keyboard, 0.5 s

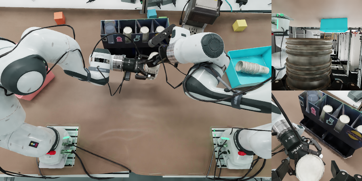R 100 679 403, -35 85 39, 75 0 66, 87. L 119 796 397, 99 -1 -15, 15 0 99, 74. Camera 1033, 2 95 32, 100 -2 0

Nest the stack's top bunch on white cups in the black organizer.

R> d1 r1 s1 L> x40
